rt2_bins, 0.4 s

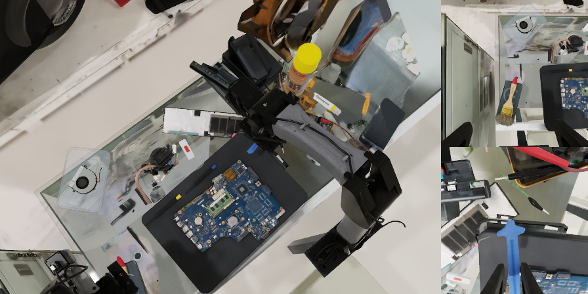R 333 -213 106, 4 -10 -99, -99 -17 -2, 20. L 274 273 298, 46 0 -89, -1 -100 0, 91. Camera 161 59 1133, 20 -16 -97, -62 -78 0

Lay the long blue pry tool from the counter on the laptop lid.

0 151 165 117 127 127 119 205 128 128 128 128 128 128 0
